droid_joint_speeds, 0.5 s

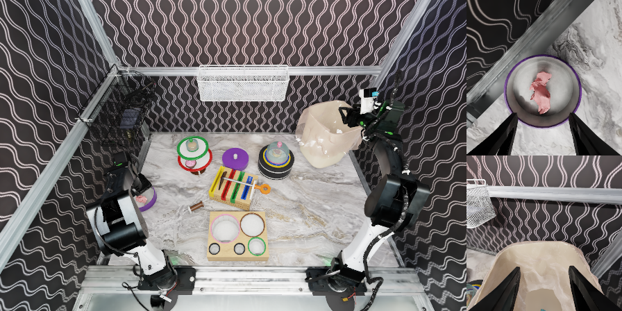R joints -19 110 100 -3 -35 -7, 565 -406 327, 95 26 -19, 27 -96 0, 61. L joints 27 95 66 -45 -5 -19, 308 472 82, 21 21 -96, 72 -69 1, 65. Camera -130 56 870, 63 1 -77, 1 -100 -1

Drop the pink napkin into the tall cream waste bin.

[0.00, 0.00, 0.00, 0.00, 0.00, 0.00, 0.32, 0.00, 0.00, 0.00, 0.00, -0.01, -0.01, 0.30]
